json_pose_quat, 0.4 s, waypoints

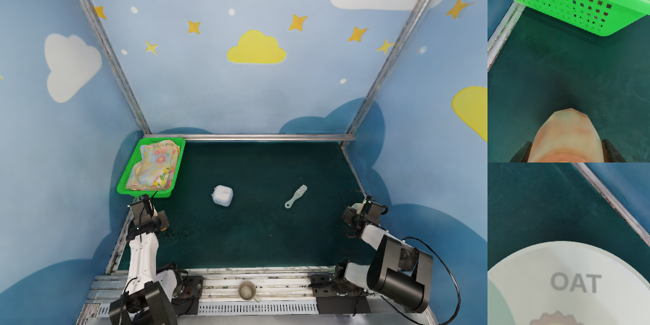R 257 -460 39, 55 -38 -74, -57 -82 0, 80. L 231 413 86, 54 26 -80, 43 -90 -1, 51. Camera -117 63 877, 64 -2 -77, -1 -100 1
{"right": {"position": [0.257, -0.460, 0.039], "rotation": [0.105, 0.892, -0.277, 0.342], "gripper": 0.080}, "left": {"position": [0.231, 0.413, 0.086], "rotation": [0.072, -0.925, -0.207, -0.309], "gripper": 0.051}}

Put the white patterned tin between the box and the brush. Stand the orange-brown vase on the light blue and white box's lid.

{"right": {"position": [0.257, -0.461, 0.086], "rotation": [0.104, 0.891, -0.277, 0.343], "gripper": 0.039}, "left": {"position": [0.214, 0.412, 0.150], "rotation": [0.074, -0.925, -0.208, -0.310], "gripper": 0.010}}
